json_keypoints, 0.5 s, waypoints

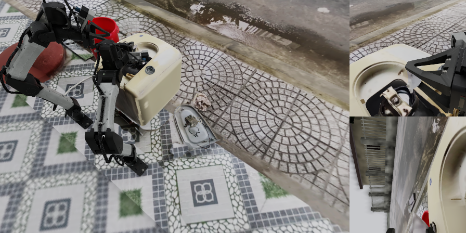R 358 -18 443, 93 33 -17, -12 -16 -98, 24. L 292 62 492, 68 -68 -27, -70 -71 1, 46. Camera -67 -585 983, 39 30 -87, 60 -80 0
{"right": {"points": [246.4, -57.4, 462.6, 360.7, -14.6, 464.5, 355.4, -21.8, 420.9]}, "left": {"points": [210.3, 143.1, 523.5, 269.3, 38.2, 491.9, 315.4, 84.8, 491.3]}}

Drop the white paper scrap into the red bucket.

{"right": {"points": [242.6, -49.5, 474.5, 354.8, -6.3, 482.1, 354.5, -6.6, 462.1]}, "left": {"points": [210.3, 142.9, 523.4, 269.4, 38.1, 491.7, 315.4, 84.7, 491.1]}}
